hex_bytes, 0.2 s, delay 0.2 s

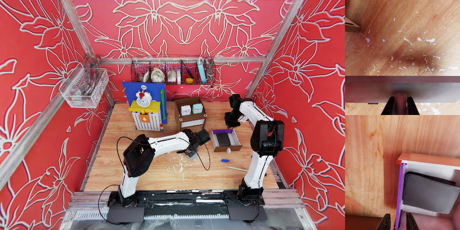R 366 753 565, 0 99 14, 14 14 -98, 21. L 74 766 405, -6 92 39, 64 34 -69, 14. Camera 862, -1 75 66, 100 1 0

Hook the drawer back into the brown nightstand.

7BB8A879D86D82F656B178C87F285489B92F6CDFFF
